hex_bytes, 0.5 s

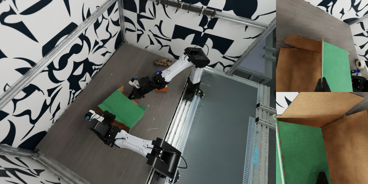R -55 839 437, -80 56 -19, 50 81 31, 0. L -182 769 305, -18 50 84, 47 -71 53, 3. Camera 944, 0 87 50, 100 0 0

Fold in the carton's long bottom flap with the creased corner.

A8791A76081763C7D5FFF800800800800800800FFF
